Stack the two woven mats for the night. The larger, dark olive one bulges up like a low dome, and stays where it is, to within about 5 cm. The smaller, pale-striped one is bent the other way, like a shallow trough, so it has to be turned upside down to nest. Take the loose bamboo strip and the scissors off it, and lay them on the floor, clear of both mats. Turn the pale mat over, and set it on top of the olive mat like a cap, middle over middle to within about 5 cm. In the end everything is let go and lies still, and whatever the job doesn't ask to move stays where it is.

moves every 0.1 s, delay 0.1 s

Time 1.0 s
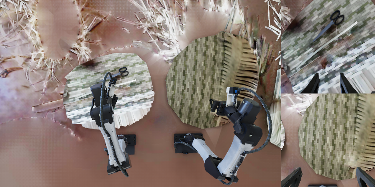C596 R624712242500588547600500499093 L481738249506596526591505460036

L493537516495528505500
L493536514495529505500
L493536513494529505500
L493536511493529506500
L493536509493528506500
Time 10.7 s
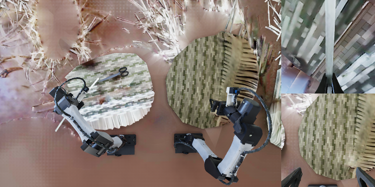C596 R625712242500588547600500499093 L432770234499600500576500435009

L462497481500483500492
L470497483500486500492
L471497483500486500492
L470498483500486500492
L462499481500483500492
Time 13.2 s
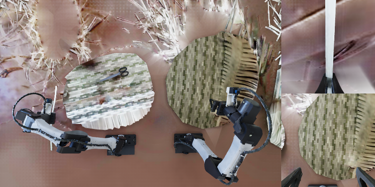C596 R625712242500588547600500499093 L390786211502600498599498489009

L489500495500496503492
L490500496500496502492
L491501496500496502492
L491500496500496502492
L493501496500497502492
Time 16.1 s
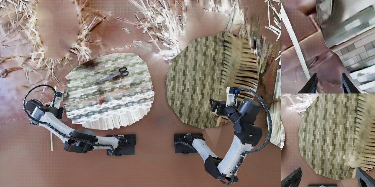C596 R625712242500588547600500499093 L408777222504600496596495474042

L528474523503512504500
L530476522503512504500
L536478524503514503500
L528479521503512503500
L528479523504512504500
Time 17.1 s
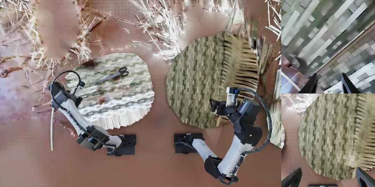C596 R625712242500588547600500499093 L431772239502600495585495448042

L536483524504512502500
L530484521504510502500
L531485521504510502500
L533485521504510502500
L537485524504511502500
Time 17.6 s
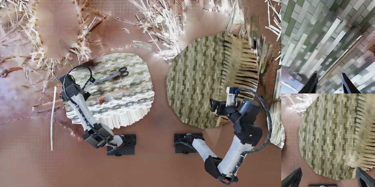C596 R625712242500588547600500499093 L443771248502600495576495436042

L532484520504509502500
L531485520504509502500
L532486521504509501500
L536486525504511501500
L530486522504509501500
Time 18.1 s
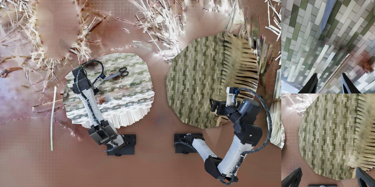C596 R625712242500588547600500499093 L455771255501600495568496427042

L530489523504509501500
L532493522502509500500
L536496524501511500500
L531497520501509499500
L532498519501509499500
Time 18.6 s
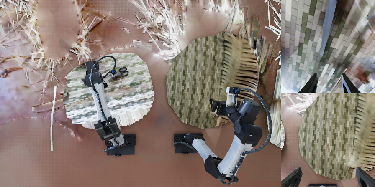C596 R625712242500588547600500499093 L470771266499600497555498416042

L532499519501509499500
L534500523501510499500
L532499519501509499500
L528502515501508499500
L521503511501506499500
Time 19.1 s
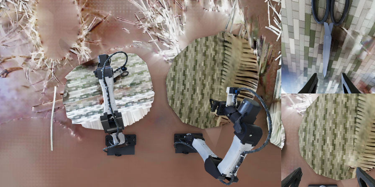C596 R625712242500588547600500499093 L480774272499600497546498411042

L518504511502505499500
L515503512502505499500
L515501512503505499500
L514499513504504499500
L513498511504504499500
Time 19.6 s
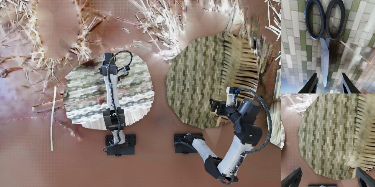C596 R625712242500588547600500499093 L485778274499600495541496409042

L512498511504504499500
L512498511503504499500
L512499511503504499500
L510497510503503499500
L508495508503503499500
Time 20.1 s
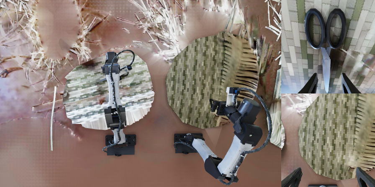C596 R625712242500588547600500499093 L487780276499600495539496408042

L506493507503502499500
L506493507503502499500
L506493506503502499500
L506493506503502499500
L506494505503502499500
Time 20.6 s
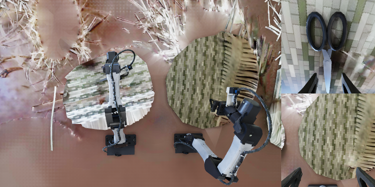C596 R625712242500588547600500499093 L488779277499600496538497408042

L504495504
L502496502
L500496501
L500496501
L499496500
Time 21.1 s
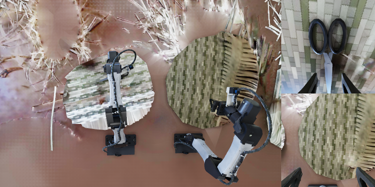C596 R625712242500588547600500499093 L489779278500600497538497407042

L499496500
L499496500
L499496500
L499496500
L499497500
L500498499
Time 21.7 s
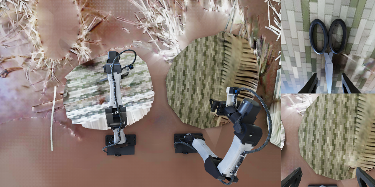C596 R625712242500588547600500499093 L489779278500600498537498407042

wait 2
L500502499
L500502499
L500502498
L500502498
L500502499
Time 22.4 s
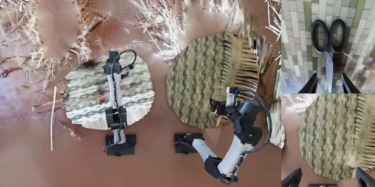C596 R625712242500588547600500499093 L489778278500600498537499407042

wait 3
L499503500
L498506500
L498508500
L499511499499501501500
L499512499
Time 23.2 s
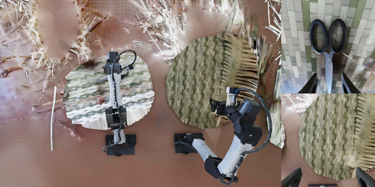C596 R625712242500588547600500499093 L489779278500600499537499407042

L498512499
L497513499
L498514500
L498514500
L498515499
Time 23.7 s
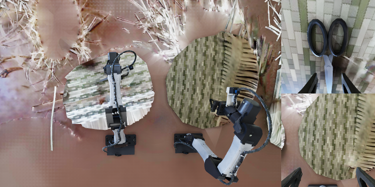C596 R625712242500588547600500499093 L489781278500600499537499407042

L498517498
L499518498
L499518499
L498519499
L498519498497500501500
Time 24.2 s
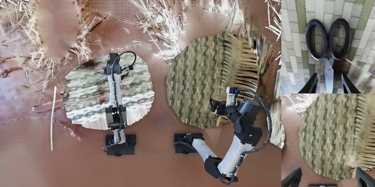C596 R625712242500588547600500499093 L489783278500600501537501407042

L498522497496501501500
L499523497496501501500
L498524496496501501500
L498521496496500501500
L498518497497500501500
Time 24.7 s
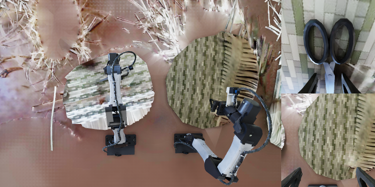C596 R625712242500588547600500499093 L489785278500600500537500407042

L500500500500500500500
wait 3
L500500501500500500460
L500500501500500500460
L500500501500500500480
L500500501501500500486
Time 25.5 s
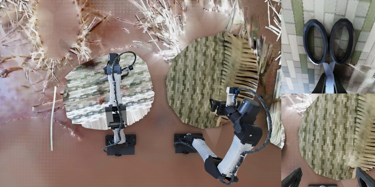C596 R625712242500588547600500499093 L489785278500600500537500407015

L503479494501500500486
L507458485500500500486
L515446469
L521442455
L524455448
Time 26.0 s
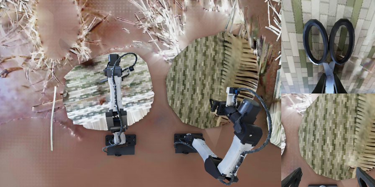C596 R625712242500588547600500499093 L491773273500600504536504407015

L523471449497499500490
L519484453496498500490
L512492467496497500490
L512492468497497500490
L514490467498497500490
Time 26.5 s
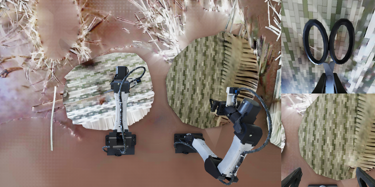C596 R625712242500588547600500499093 L499764258500600502535502406015

L518489459
L514489469
L514491469
L515494466499497501490
L518495458498497501490
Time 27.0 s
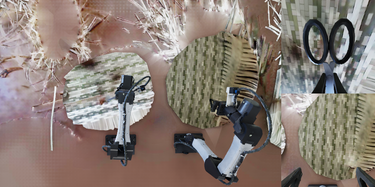C596 R625712242500588547600500499093 L505760246500600503535502406015

L513494468499497501490
L512494470499496501490
L515498468498496501490
L519499461498497501490
L514498469498497501490
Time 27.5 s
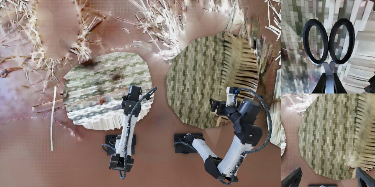C596 R625712242500588547600500499093 L513758234501600503534503406015

L514498471498496502490
L518500470498495502490
L524501465498496502490
L516500473498495502490
L515500475498494502490
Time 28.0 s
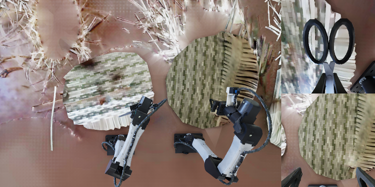C596 R625712242500588547600500499093 L523757221501600503532502405015

L518503474498493503490
L525504467499495503490
L516503475499495502490
L513502476500493502490
L513503474500492503490
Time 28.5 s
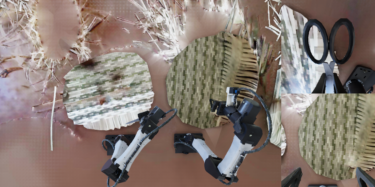C596 R625712242500588547600500499093 L532757211501600502532501405015

L520504466500494503490
L512504475500494503490
L509504475500492503490
L508505472500492502490
L513505463501494502490
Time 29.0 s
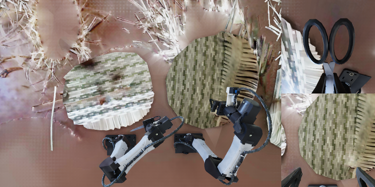C596 R625712242500588547600500499093 L540758200501600501533501406015

L507504474501494502490
L505505474501493502490
L504506472501492502490
L506508462501494502490
L504506474502494501490
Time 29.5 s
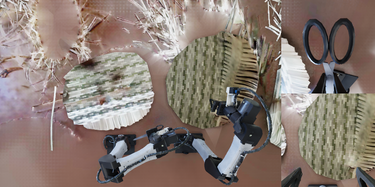C596 R625712242500588547600500499093 L545760185499600501532501405015

L502507475502493501490
L502509472502492500490
L503511463502494500490
L502508475502494500490
L504510477502492500490
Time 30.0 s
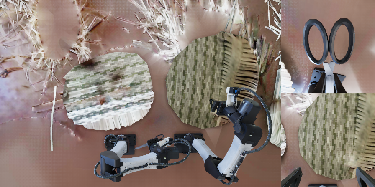C596 R625712242500588547600500499093 L546762171498600500531501405015

L505515474502492500490
L505520465503495501490
L504517476503494501490
L507520479503493500490
L510524479502493499490
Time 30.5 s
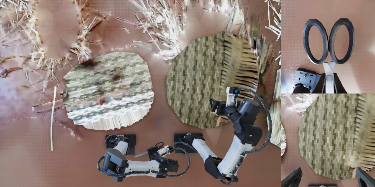C596 R625712242500588547600500499093 L548767158498600500534501406015

L510529475503495500490
L509524481503495500490
L509522488502495499490
L508522493502495498490
L505523496502497499490
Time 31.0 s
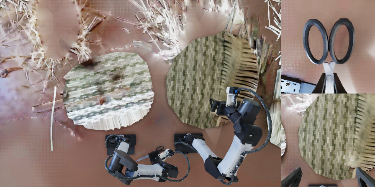C596 R625712242500588547600500499093 L550776149499600500536501407015

L503522496503498500490
L504518497502498499490
L504515498502498499490
L503514500503498500490
L501514500503498500490
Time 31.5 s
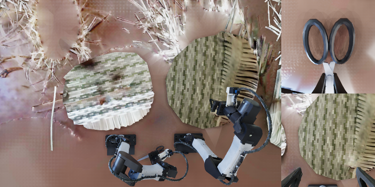C596 R625712242500588547600500499093 L551781147499600500537500407015

L500514500503499501490
L500514501503499501490
L500511502503499501490
L499508503503499501490
L498506503503499501490
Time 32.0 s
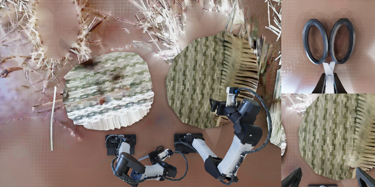C596 R625712242500588547600500499093 L552784146499600500537500407015

L497505503503499501490
L497505504503499501490
L497505504503498501490
L498505504503499501490
L499503504503499501490
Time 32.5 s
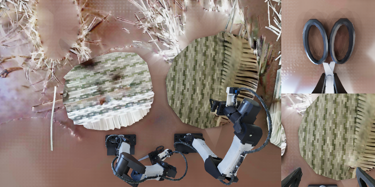C596 R625712242500588547600500499093 L552785146499600500537501407015

L500502503
L500500503
hold
hold
hold
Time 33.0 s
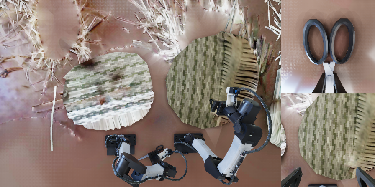C596 R625712242500588547600500499093 L552785147499600502538503408015

hold
hold
R515500497500506500500 L499500500500500500536
R530500494500512500500 L499500500500500500536
R528500494500512500500 L499500500500500500527
